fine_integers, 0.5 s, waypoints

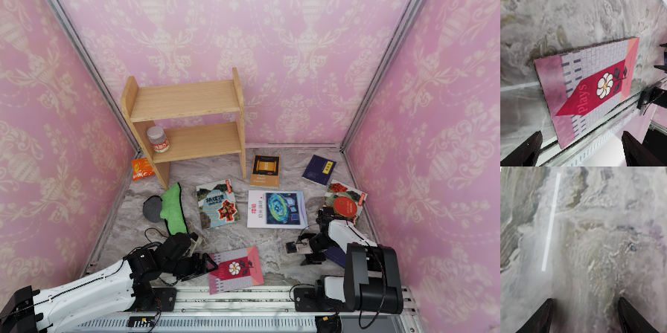R 148 -250 14, -8 43 -90, 99 17 -1, 58. L 84 99 58, 6 -64 -76, 7 -76 65, 79. Camera -123 -57 885, 64 0 -77, 0 -100 0
14783,-24960,1408,-17866,-21094,-4036,5838,8409,9883,5752,24365,1145,359,7887

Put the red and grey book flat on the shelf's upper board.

13930,-25245,1053,-17865,-21135,-3718,5816,7685,11016,2314,24922,1535,219,7946
